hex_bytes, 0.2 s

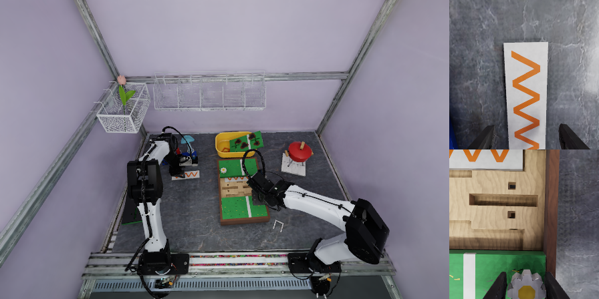R 160 797 374, -3 91 42, 100 0 8, 32. L -227 834 538, 25 97 5, 9 3 -100, 59. Camera 877, -1 77 64, 100 1 0

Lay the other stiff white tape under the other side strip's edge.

7FE803800800800800B7680380584880C8017FE5AE
